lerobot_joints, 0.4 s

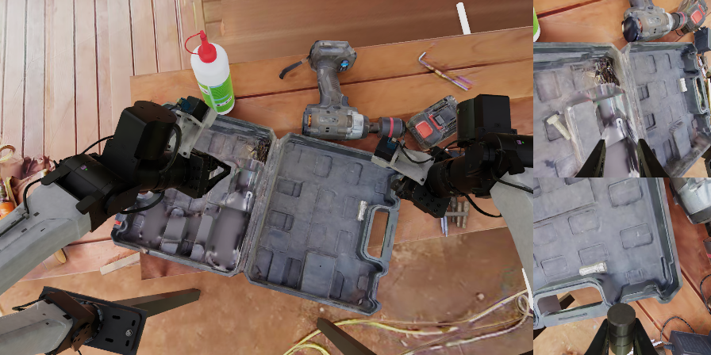R joints 8 109 88 -66 -16 -64, 360 -214 108, 1 28 -96, 95 -30 -7, 22. L joints -21 82 53 -24 22 -19, 318 121 134, 38 -54 -75, -28 -84 47, 30. Camera 157 -1 769, 25 5 -97, 22 -98 0
{"right_j1.pos": 8.0, "right_j2.pos": 109.1, "right_j3.pos": 88.1, "right_j4.pos": -65.9, "right_j5.pos": -15.5, "right_j6.pos": -63.6, "right_grip.pos": 23, "left_j1.pos": -21.1, "left_j2.pos": 82.1, "left_j3.pos": 52.8, "left_j4.pos": -24.4, "left_j5.pos": 21.7, "left_j6.pos": -18.6, "left_grip.pos": 32}

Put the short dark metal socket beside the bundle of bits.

{"right_j1.pos": 6.2, "right_j2.pos": 103.7, "right_j3.pos": 79.3, "right_j4.pos": -54.9, "right_j5.pos": -4.1, "right_j6.pos": -81.9, "right_grip.pos": 7, "left_j1.pos": -19.6, "left_j2.pos": 88.8, "left_j3.pos": 62.0, "left_j4.pos": -38.2, "left_j5.pos": 13.6, "left_j6.pos": -34.3, "left_grip.pos": 32}
